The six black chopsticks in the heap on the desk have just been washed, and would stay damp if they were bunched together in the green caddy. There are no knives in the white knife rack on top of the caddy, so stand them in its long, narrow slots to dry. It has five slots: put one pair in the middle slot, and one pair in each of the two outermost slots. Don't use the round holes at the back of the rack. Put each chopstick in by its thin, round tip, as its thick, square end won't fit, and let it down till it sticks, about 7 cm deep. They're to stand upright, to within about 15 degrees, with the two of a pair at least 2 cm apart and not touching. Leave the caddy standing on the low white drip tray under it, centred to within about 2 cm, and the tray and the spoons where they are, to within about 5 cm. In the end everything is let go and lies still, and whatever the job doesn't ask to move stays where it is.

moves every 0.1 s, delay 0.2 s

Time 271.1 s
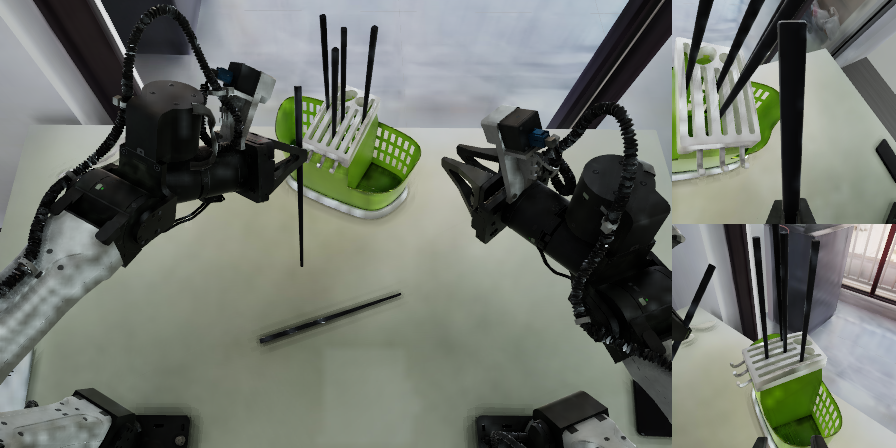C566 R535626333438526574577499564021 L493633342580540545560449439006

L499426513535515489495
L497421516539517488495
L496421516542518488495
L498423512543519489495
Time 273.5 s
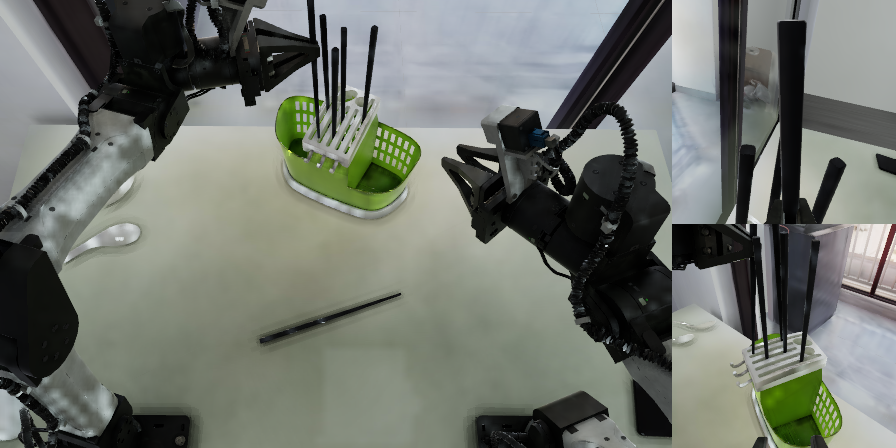C566 R535626333438526574577499564021 L498615365598502520520486403006

L493474496512501498495
L495476495511501498495
L497481494508501499495
L499487495505501499495
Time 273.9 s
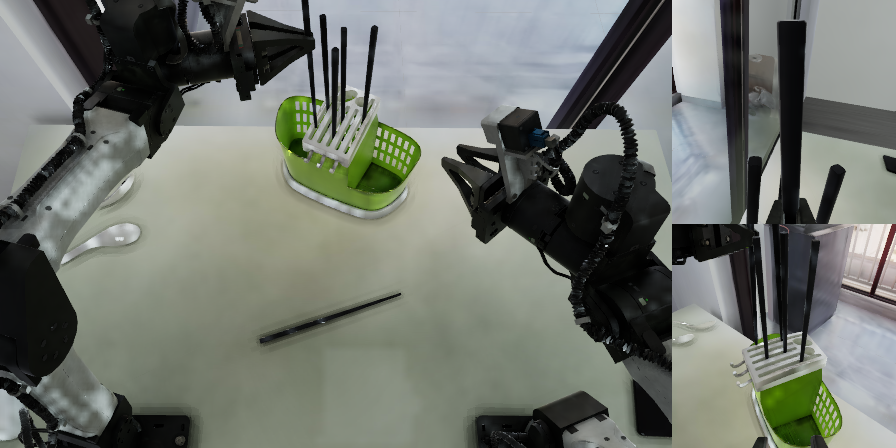C566 R535626333438526574577499564021 L496612366598499520519493402006

L499490495
L499492496
L499495497
L499497498
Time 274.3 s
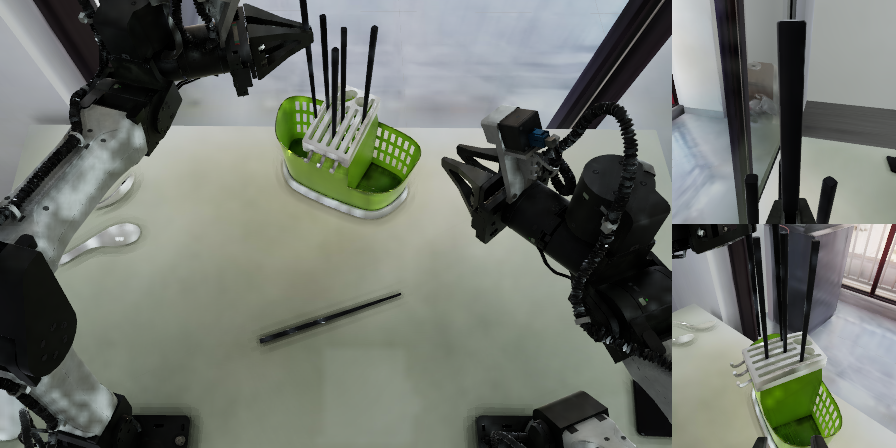C566 R535626333438526574577499564021 L496609365598497518518497402006

hold
hold
L500502501
L500502501
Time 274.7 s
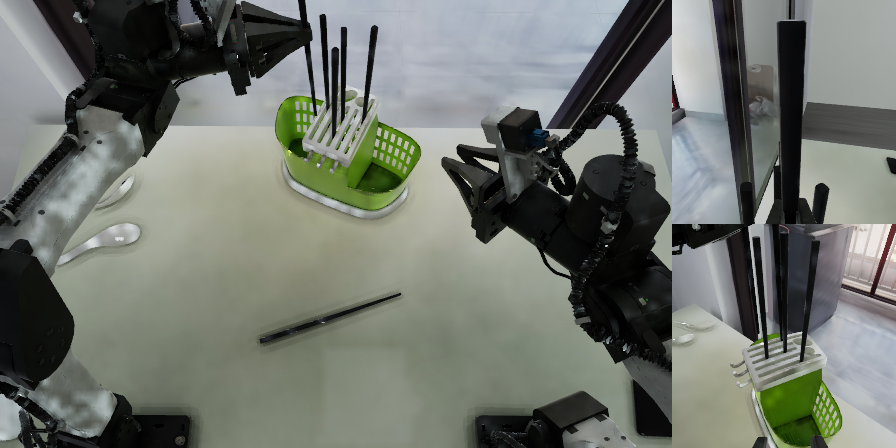C566 R535626333438526574577499564021 L496608364598496518518498402006

L500502501
L500502501
L500502501
L500502501
L500502501
L500502501
L501506501
L501510501
L502513501
L502516501
L503520501
L503521501497500501495
L503521501
L503519500
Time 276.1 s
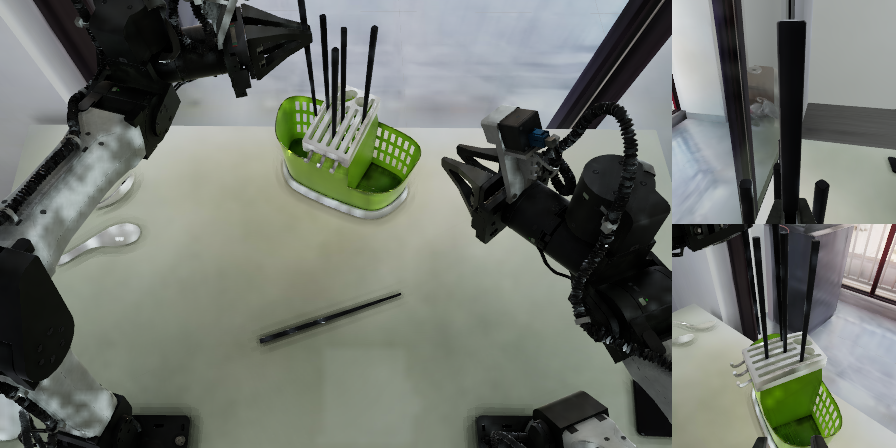C566 R535626333438526574577499564021 L496609364598496518518499402006

L504518500
L504515501
L503514501
L503514501
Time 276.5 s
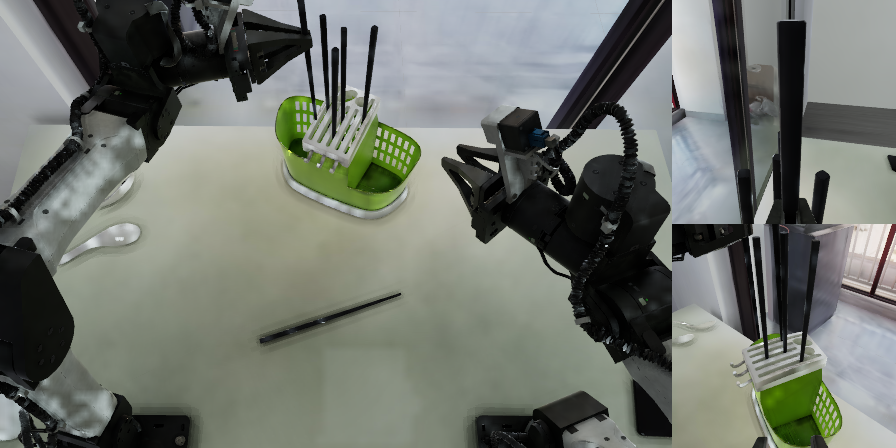C566 R535626333438526574577499564021 L496611364598496518518499402006

L504514501
L503513501
L502509502
L501507502
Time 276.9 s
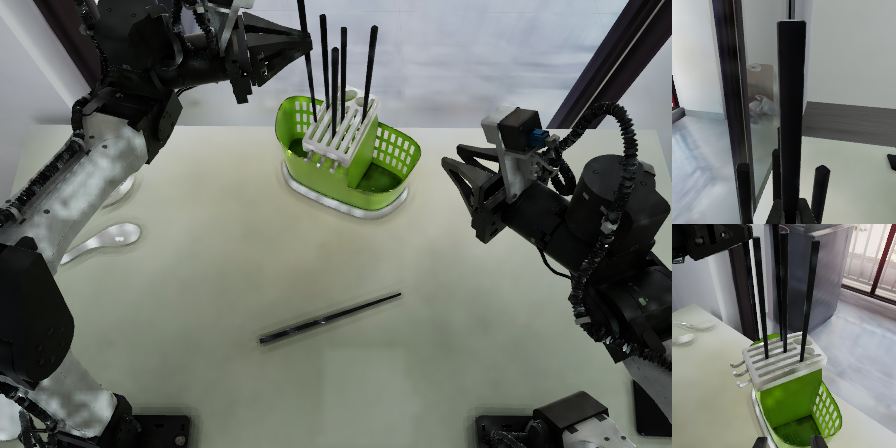C566 R535626333438526574577499564021 L496612364598497518518498402006

L501505503
L501505503
L501504502
L501504503
L501504503
L501504502
L500502501
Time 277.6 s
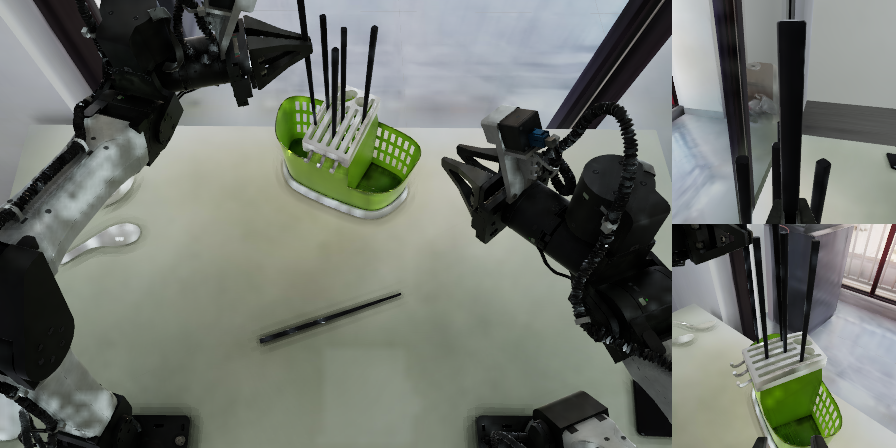C566 R535626333438526574577499564021 L496613364598497518518497402006

hold
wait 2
L500503500
L500506500
L500509500
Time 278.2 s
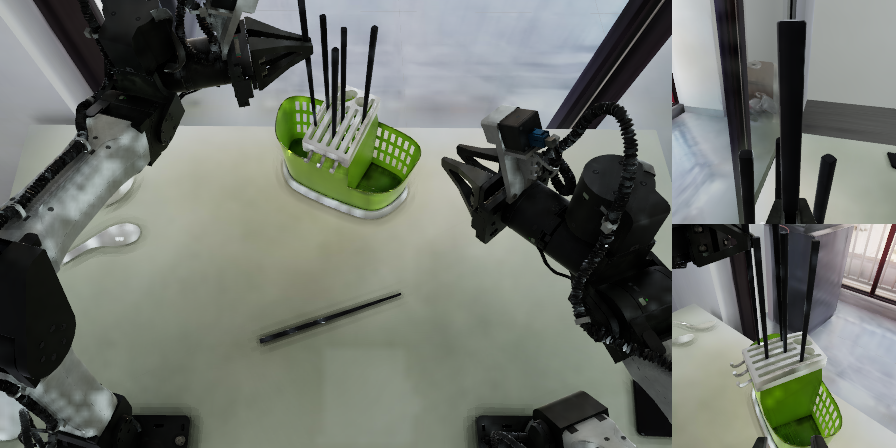C566 R535626333438526574577499564021 L496614365598497519519497402006

L500509500
L500508500
L501508501
L501508501
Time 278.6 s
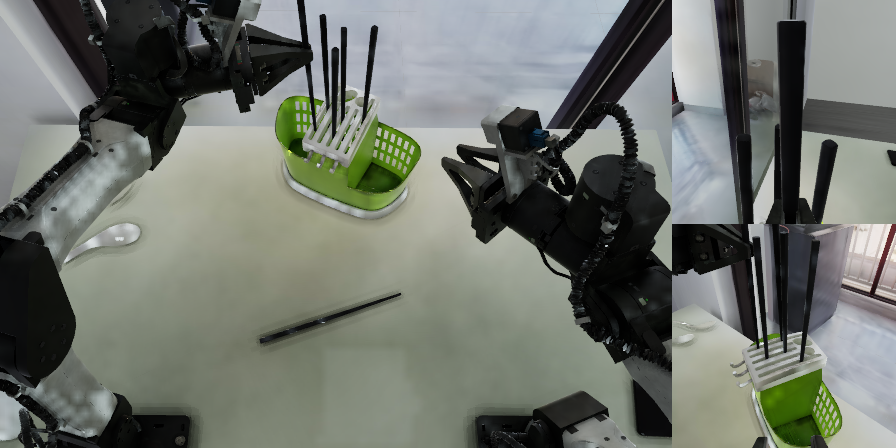C566 R535626333438526574577499564021 L496617365598498519519496402006

L500508501
L501507500
L501504500
hold
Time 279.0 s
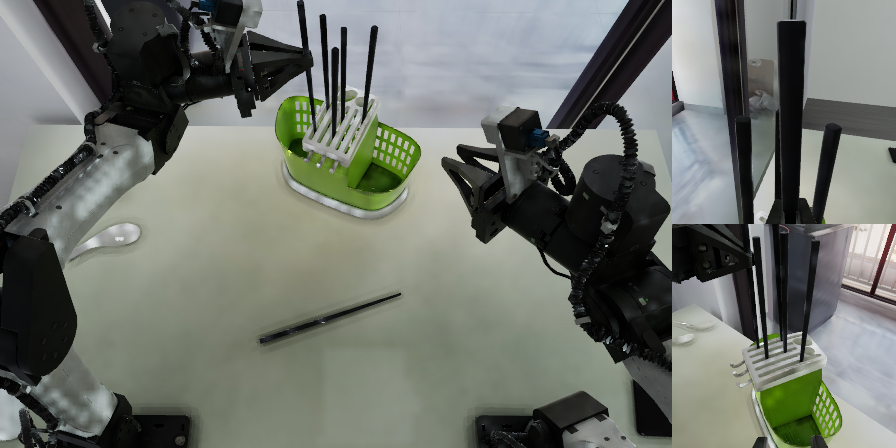C566 R535626333439526574577499564021 L496620365598498519519496402006

hold
hold
R492511496498495494507 L504509499501500502495
R483522491497491488507 L507518498502500504495
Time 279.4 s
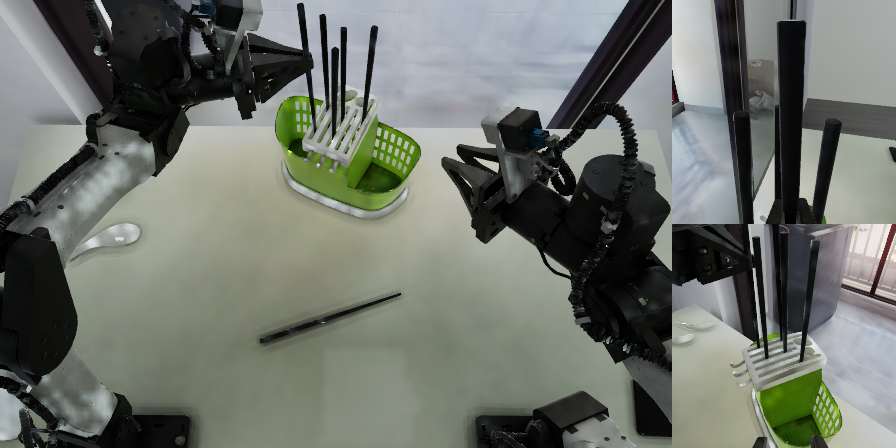C566 R535626333439526574577499564021 L496620365598497519519497402006

R476532488495487482500 L507526498502500505495
R473538486495485478500 L506530499501500505495
R476537486495486477500 L504531499499500504495
R478534485497486476500 L502530499
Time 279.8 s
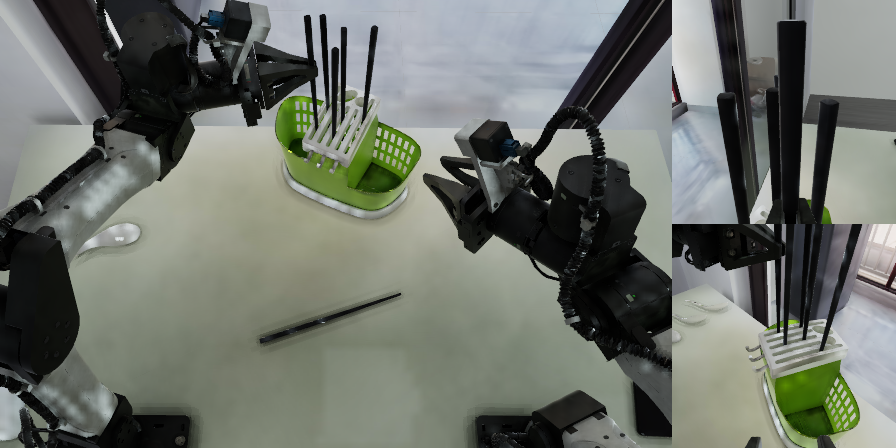C566 R528634329434537565569494573027 L497626364598500519519501402006

R479533486497486476500 L501524498
R479534486497486476500 L501522498
R480536486497486476500 L501524499
R481537484497485476500 L501526500496500502495
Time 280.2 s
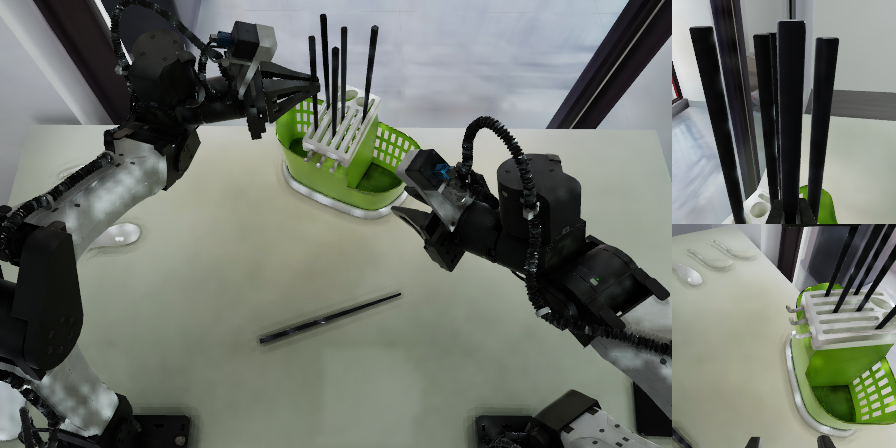C566 R520645325435554553554484583027 L498631363598500519519504402006

R482537484496485476500 L501525500495500502495
R483536484496485476500 L502525501494501503495
R483536484496485476500 L502520502494500503495
R484537483497485476500 L502515502493500503495
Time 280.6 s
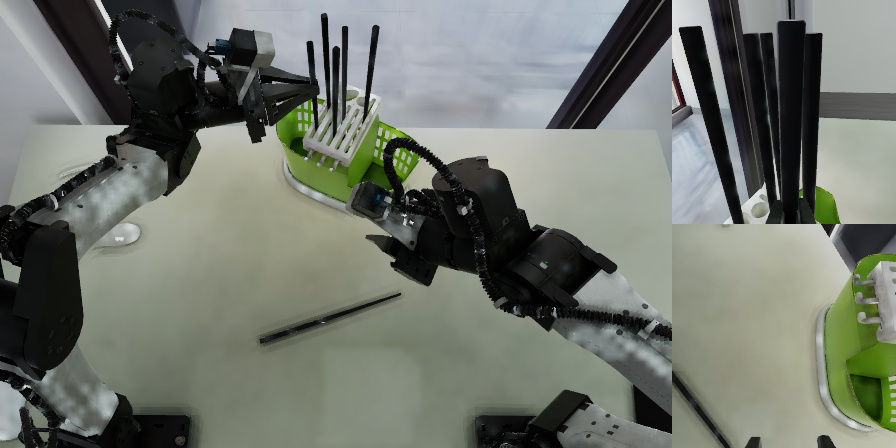C566 R513656320441570540536478591027 L497631363598498519519506402006

R485537482496485476500 L502513501493500503516
R486537482496485476500 L502511501493501503516
R487537482496485475500 L498510500493501503512
R488538481496485475500 L494506499494501502500
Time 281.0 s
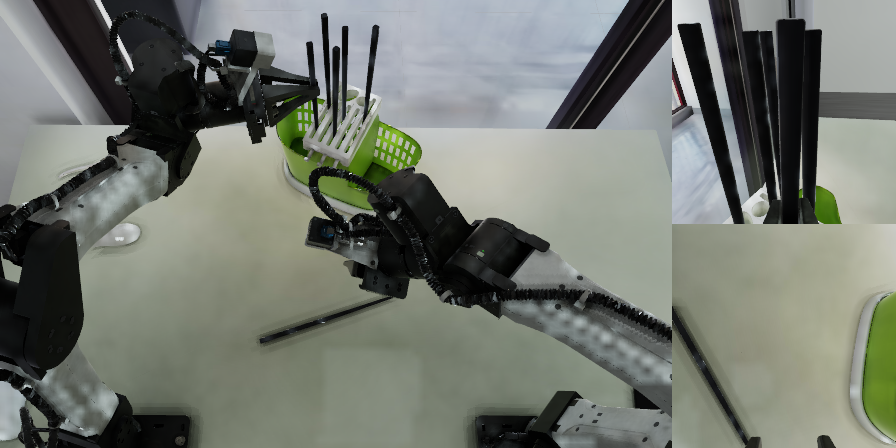C566 R505667315452583529516476596027 L498632363598499519519505402020

R490539480496484475500 L481500495496501501500
R492540480495484474500 L469497492496501501500
R493540479495484474500 L459494487496499504500
R493540478495484474500 L455485482496497507500
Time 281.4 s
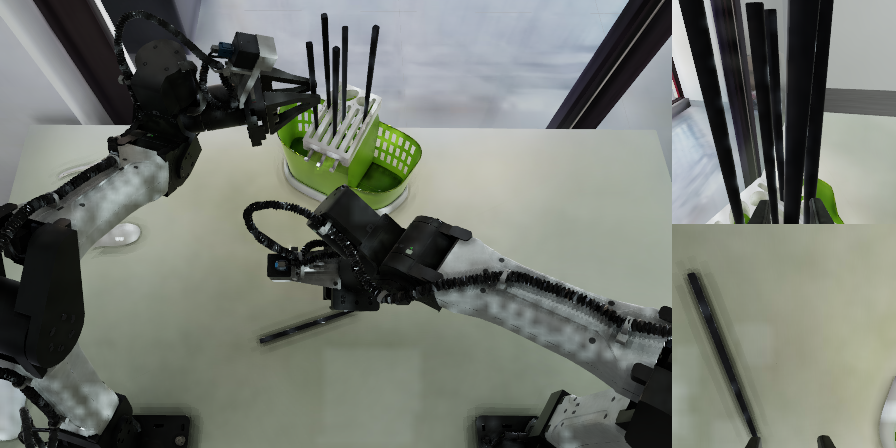C566 R498678310466592519496479598027 L495636364598502520520501402020

R496540477495484473500 L459475474497497509500
R498541477495484473500 L462475470497497510500
R504529483496489478500 L475485475495500507500
R512518488496493484500 L477489477494499506500
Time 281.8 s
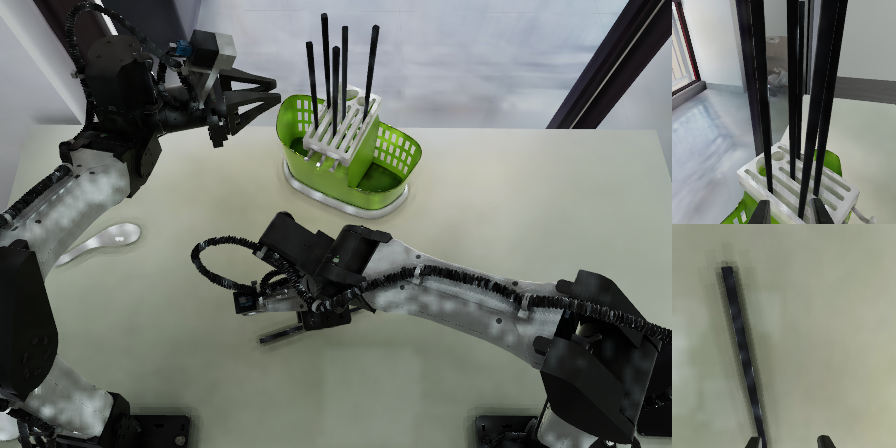C566 R491689305483598512477484596027 L481632362595509529529503404020

R517507493497497489500 L479487478494499506500
R515504495497498491500 L477480478496499505500
R514504496497498492500 L482475481499499504500
R513504496497498492500 L485475482500500503500
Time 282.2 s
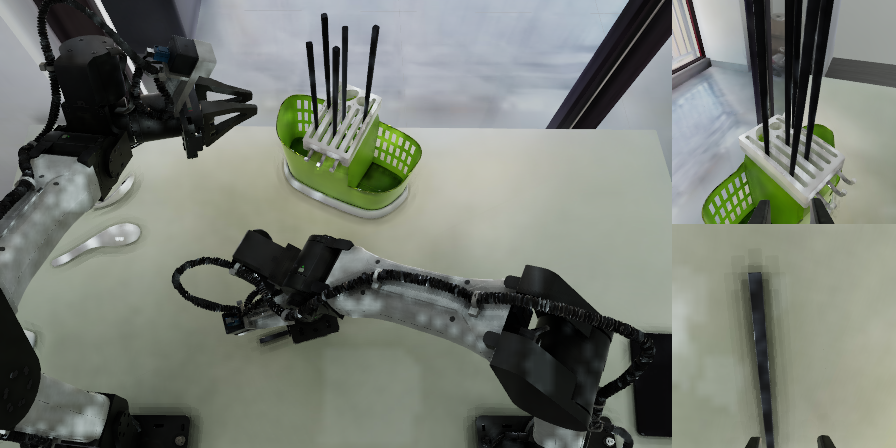C566 R490692303489599510471487595027 L475633358593518531532498405020

R512505496498499493500 L487479483499500503500
R510505496498499494500 L486479484499499502500
R508505497498500496500 L487477485500499502500
R504503498 L488476485501499502500
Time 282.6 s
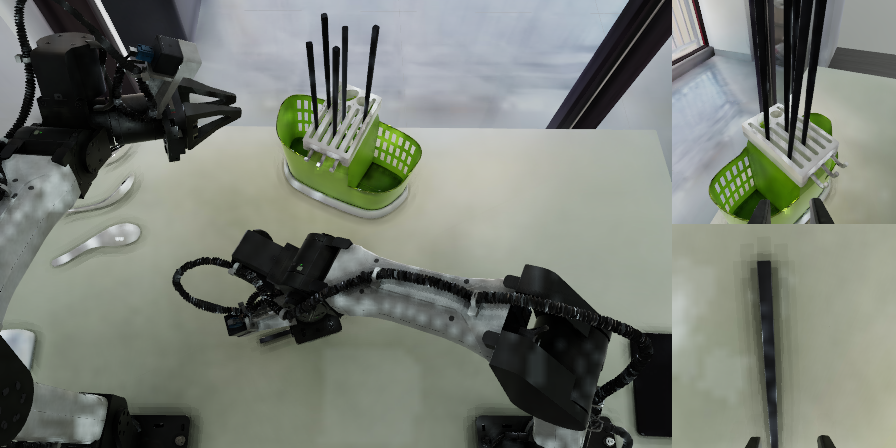C566 R492692302494599509469490595027 L471632356592522532534498406020

L489476486
L489476486501499501500
L489477486501499501500
L492477487
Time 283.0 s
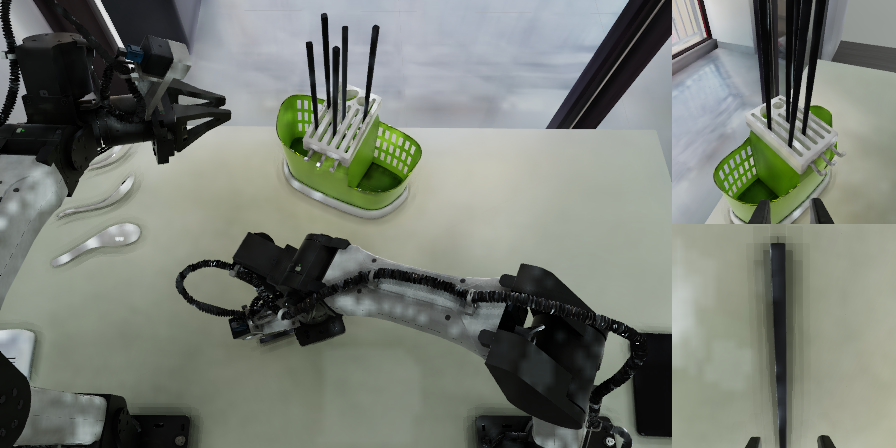C566 R494693302496600508469491595027 L468631355591525534535498406020

L494477488
L497478489
L497477490
L497477490
